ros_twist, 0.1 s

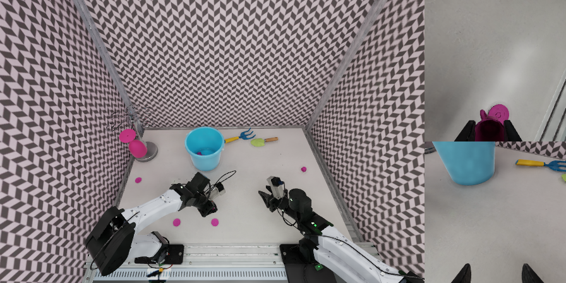R 235 -159 122, 73 52 -43, 55 -83 -7, 46. L 170 76 85, 3 -54 -84, -82 -50 29, 25. Camera -102 65 887, 64 2 -77, 0 -100 -2

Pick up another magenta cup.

right_twist: {linear: {x: -0.040, y: -0.071, z: -0.038}, angular: {x: -0.11, y: 0.09, z: 0.21}}
right_gripper: {position: 0.048}
left_twist: {linear: {x: -0.066, y: 0.036, z: -0.024}, angular: {x: 0.12, y: -0.33, z: 0.00}}
left_gripper: {position: 0.019}
